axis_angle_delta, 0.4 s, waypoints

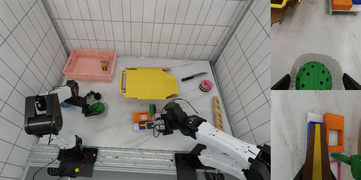R 159 -99 86, 26 55 -80, 91 15 39, 28. L 256 235 63, 13 -69 -71, -98 -20 1, 91. Camera -145 0 856, 56 3 -83, 5 -100 1

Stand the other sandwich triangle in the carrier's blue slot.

right position: -0.6 -0.3 -0.9; rotation: -0.27 0.80 -0.54 2.0; gripper: 0.0
left position: 0.6 0.1 -0.5; rotation: 0.13 -0.99 -0.09 1.3; gripper: 9.2
